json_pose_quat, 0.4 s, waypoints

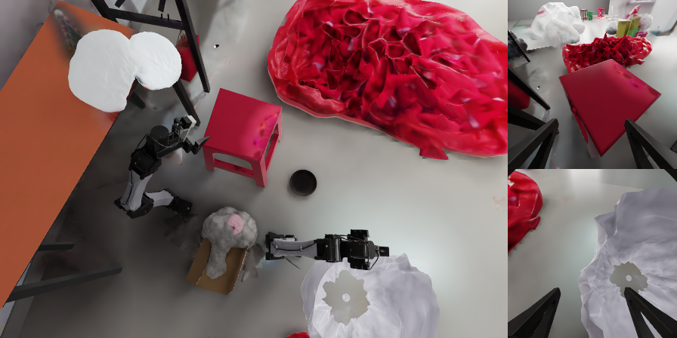R 84 -568 407, 21 -71 -67, -96 -28 0, 92. L 285 185 493, 80 -46 -39, -50 -87 0, 92. Camera -24 -149 1514, 22 8 -97, 34 -94 0
{"right": {"position": [0.084, -0.568, 0.407], "rotation": [0.242, 0.732, -0.547, 0.326], "gripper": 0.092}, "left": {"position": [0.285, 0.185, 0.493], "rotation": [0.145, 0.804, -0.215, 0.535], "gripper": 0.092}}

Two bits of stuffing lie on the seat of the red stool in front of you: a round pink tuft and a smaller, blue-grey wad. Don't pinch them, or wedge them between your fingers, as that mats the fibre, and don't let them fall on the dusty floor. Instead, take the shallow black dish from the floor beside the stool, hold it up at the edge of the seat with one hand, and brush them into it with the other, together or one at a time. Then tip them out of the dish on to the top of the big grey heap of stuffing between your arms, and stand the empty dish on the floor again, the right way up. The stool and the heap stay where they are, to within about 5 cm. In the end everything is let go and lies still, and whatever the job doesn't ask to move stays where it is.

{"right": {"position": [0.094, -0.572, 0.486], "rotation": [0.332, 0.666, -0.495, 0.448]}}
